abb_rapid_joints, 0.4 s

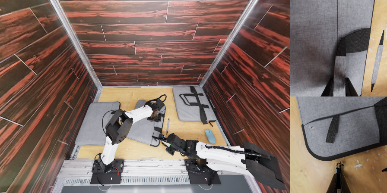R joints 63 69 19 -8 3 2, 124 -84 18, 29 44 -85, 86 -52 2, 8. L joints -46 121 90 -43 6 -32, 308 -34 45, 11 -26 -96, -27 -94 22, 17. Camera -46 59 801, 63 0 -78, -1 -100 -1
T_ROB_R: MoveAbsJ [62.5,69.0,18.7,-7.5,3.0,2.0], vmax, fine, tool0;
T_ROB_R: g_MoveTo 7.9;
T_ROB_L: MoveAbsJ [-46.0,120.8,90.0,-43.1,6.0,-31.6], vmax, fine, tool0;
T_ROB_L: g_MoveTo 17.3;

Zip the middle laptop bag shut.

T_ROB_R: MoveAbsJ [75.6,72.4,22.3,-12.6,12.5,22.7], vmax, fine, tool0;
T_ROB_R: g_MoveTo 0.0;
T_ROB_L: MoveAbsJ [-45.3,121.0,88.4,-42.3,5.5,-32.4], vmax, fine, tool0;
T_ROB_L: g_MoveTo 0.0;
